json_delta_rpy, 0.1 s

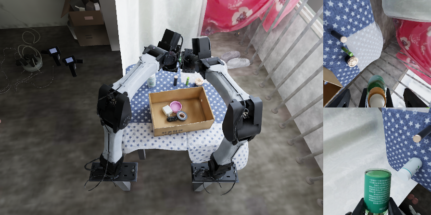R 468 -72 253, 72 36 -60, -66 9 -74, 30. L 463 -45 264, 65 -34 -67, 68 -13 72, 71. Camera -198 34 901, 52 -2 -85, 1 -100 2

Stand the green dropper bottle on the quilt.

{"right": {"grip": 0.00}, "left": {"position": {"x": 0.5, "y": -0.6, "z": 0.6}, "rotation": {"roll": 0.0, "pitch": -0.1, "yaw": 0.1}}}
